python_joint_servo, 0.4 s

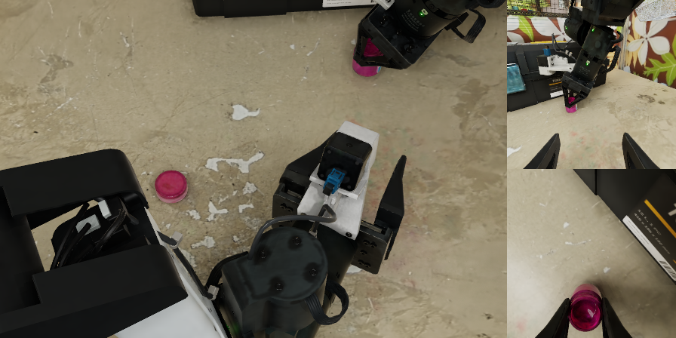R joints 12 127 96 -37 -18 -35, 481 -142 34, 27 38 -89, 79 -62 -3, 32. L joints -68 127 49 79 -40 1, 286 -107 110, 88 -47 1, -47 -88 -2, 59. Camera -112 1 716, 54 -1 -84, -2 -100 0
right.servo_j([0.216, 2.219, 1.668, -0.644, -0.310, -0.615])
right.gripper.move(0.032)
left.servo_j([-1.181, 2.223, 0.848, 1.383, -0.693, 0.017])
left.gripper.move(0.059)

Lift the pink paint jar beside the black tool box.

right.servo_j([0.105, 1.870, 1.428, -0.859, -0.425, -0.629])
right.gripper.move(0.015)
left.gripper.move(0.060)
